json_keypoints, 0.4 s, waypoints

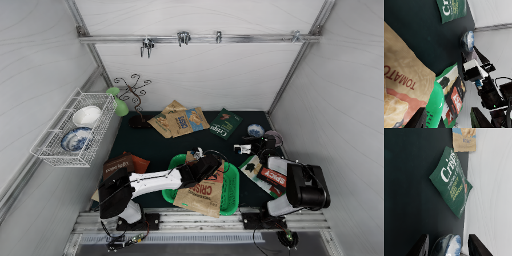R 401 -269 109, 80 36 -48, 50 4 86, 41. L 234 -78 179, 63 -58 -52, 25 -49 84, 46. Camera -132 50 885, 64 -1 -77, -1 -100 0
{"right": {"points": [305.1, -311.7, 166.4, 385.8, -270.3, 82.1, 416.6, -267.9, 135.1]}, "left": {"points": [159.1, -8.6, 241.5, 242.5, -94.2, 206.7, 226.0, -62.0, 151.1]}}

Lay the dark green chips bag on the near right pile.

{"right": {"points": [376.7, -299.8, 93.9, 458.0, -238.1, 22.9, 476.3, -226.0, 84.6]}, "left": {"points": [162.0, 6.8, 250.1, 244.6, -79.6, 215.5, 227.3, -49.2, 160.2]}}
